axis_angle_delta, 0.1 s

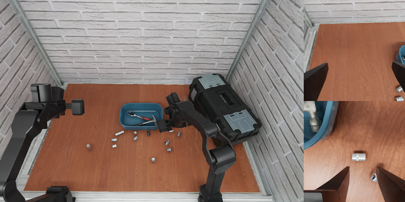R 361 -183 65, 19 4 -98, 26 -96 1, 35. L 351 303 281, 77 -1 -64, -1 -100 -1, 86. Camera -115 -58 883, 63 -1 -78, 0 -100 1

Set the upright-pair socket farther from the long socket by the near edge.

right position: 0.1 0.1 -0.1; rotation: -0.08 0.86 -0.50 0.2; gripper: 3.6
left position: 0.0 0.0 0.0; rotation: 0.25 0.06 0.97 0.1
